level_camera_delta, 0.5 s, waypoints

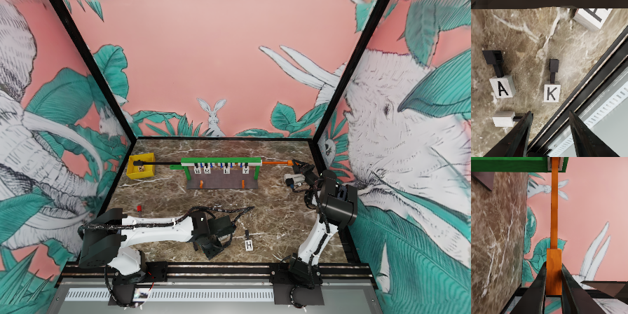R 294 737 565, -55 1 84, 0 -100 1, 18. L -79 831 204, 11 99 0, 54 -5 -84, 56. Camera 897, 1 78 63, 100 -1 0

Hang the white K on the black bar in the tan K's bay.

R500500500500500500497 L500552495497509517501
